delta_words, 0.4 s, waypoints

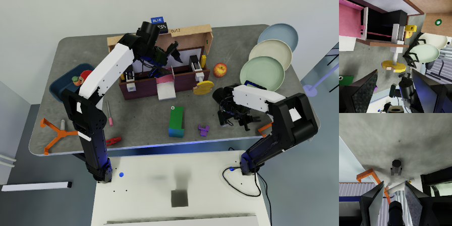R 357 760 385, 69 72 7, -9 -1 100, 33. L 19 583 525, 64 73 25, 67 -69 29, 60. Camera 819, -1 88 47, 100 1 0

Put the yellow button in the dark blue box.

R open 1 L right 84 down 82 away 7 tipaway 3 cw 9 open 1
